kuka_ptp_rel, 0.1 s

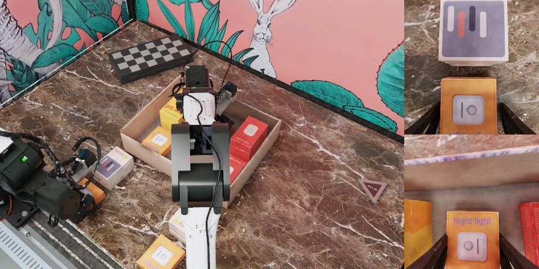R joints 39 138 112 -36 16 37, 477 14 23, 51 6 -86, -2 -100 -8, 68. L joints -81 73 28 -40 -28 -79, 105 140 17, 46 0 -89, -1 -100 0, 83. Camera -98 -377 813, 52 39 -76, 60 -80 0

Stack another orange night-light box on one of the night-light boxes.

R: PTP_REL {A1 0.06, A2 0.19, A3 0.46, A4 -0.53, A5 0.14, A6 0.00}
R: GRIP(55.4)
L: PTP_REL {A1 0.02, A2 0.00, A3 -0.03, A4 0.09, A5 -0.03, A6 0.14}
L: GRIP(82.8)
